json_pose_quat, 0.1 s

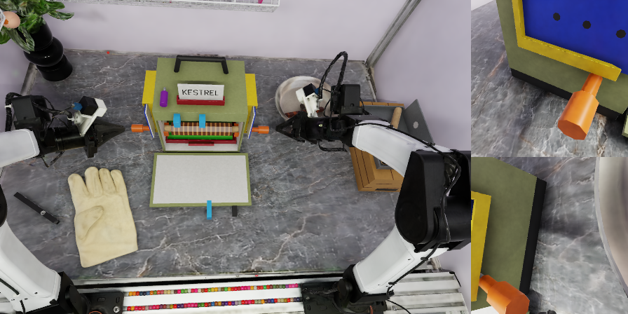R 422 -183 85, 38 69 -62, 15 -71 -69, 0. L 419 250 78, 43 -83 -35, -89 -46 1, 0. Camera 12 22 734, 44 -10 -89, -5 -99 9
{"right": {"position": [0.422, -0.183, 0.085], "rotation": [0.384, -0.900, 0.005, -0.208], "gripper": 0.000}, "left": {"position": [0.419, 0.250, 0.078], "rotation": [0.297, 0.705, -0.424, 0.486], "gripper": 0.000}}

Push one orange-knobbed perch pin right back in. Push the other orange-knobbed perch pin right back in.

{"left": {"position": [0.418, 0.251, 0.077], "rotation": [0.299, 0.709, -0.421, 0.481]}}
